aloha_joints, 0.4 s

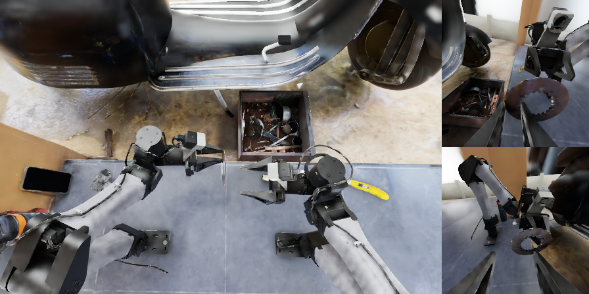R joints 13 53 19 24 -74 -7, 171 -56 225, 3 100 -4, 100 -4 -6, 60. L joints -21 81 30 38 65 5, 244 15 190, 5 -99 -11, -99 -6 13, 26. Camera 87 1 775, 30 1 -95, 2 -100 -1
[-0.372, 1.422, 0.521, 0.668, 1.141, 0.088, 0.28, 0.235, 0.922, 0.330, 0.423, -1.294, -0.118, 0.65]

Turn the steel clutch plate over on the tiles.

[-0.377, 1.384, 0.513, 0.875, 1.187, -0.017, 0.23, 0.256, 0.904, 0.296, 0.544, -1.296, -0.057, 0.66]
